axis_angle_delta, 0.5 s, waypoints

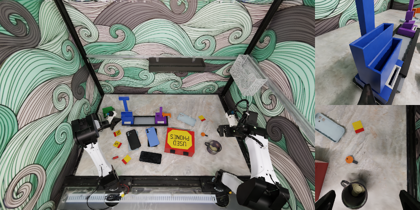R 266 -367 190, 52 2 -85, 6 -100 1, 93. L 428 346 45, 57 -77 -29, -80 -60 2, 0. Camera -120 60 894, 64 0 -77, 0 -100 1

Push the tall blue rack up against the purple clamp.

right position: 0.0 0.0 0.0
left position: 0.6 -4.0 1.0; rotation: 0.66 -0.58 0.48 3.1
